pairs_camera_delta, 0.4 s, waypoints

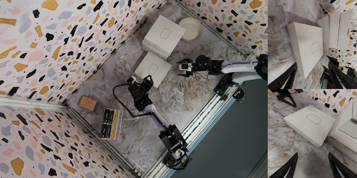R 306 -138 1131, -82 2 57, -3 -100 -1, 78. L 86 -55 1094, 31 -67 67, 38 -56 -74, 80. Camera 1164, 0 -16 -99

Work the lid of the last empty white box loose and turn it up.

R: position x=-21 y=-7 z=+41 rotation rx=-10.6 ry=-11.4 rz=-3.3 grip=+1 | L: position x=+24 y=+27 z=+22 rotation rx=-0.3 ry=-16.2 rz=+4.1 grip=-1
